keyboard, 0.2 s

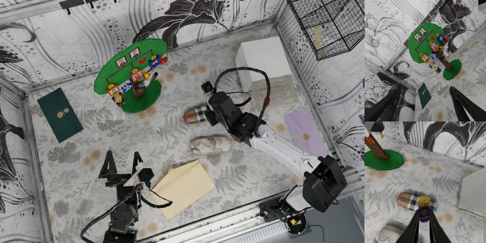R 106 958 354, -28 72 64, 84 -14 52, 19. L -177 848 143, -13 1 99, 69 72 9, 91. Camera 1112, 0 96 28, 100 0 0

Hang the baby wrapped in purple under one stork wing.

R> a26 f7 s1 i5 j3 x19
